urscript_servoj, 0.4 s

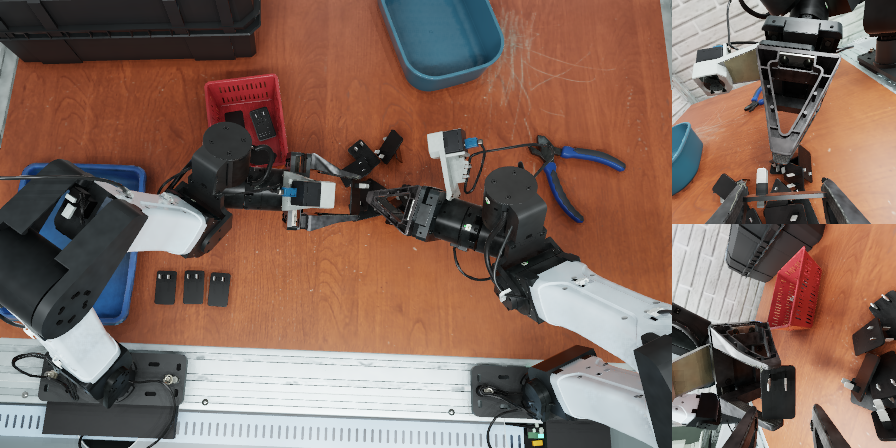R joints 27 79 18 37 -38 50, 249 -62 116, 36 88 -32, 27 -42 -87, 38. L joints -32 106 33 56 54 35, 251 -19 109, 4 -98 -18, -94 2 -33, 49. Camera 8 4 855, 26 -1 -96, 4 -100 2
servoj([0.4653, 1.3738, 0.3139, 0.6470, -0.6665, 0.8737]) # right
rq_move(152) # right
servoj([-0.5608, 1.8513, 0.5755, 0.9706, 0.9472, 0.6035]) # left
rq_move(121) # left

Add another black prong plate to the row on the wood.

servoj([0.4722, 1.3836, 0.3425, 0.6531, -0.6502, 0.8743]) # right
rq_move(139) # left
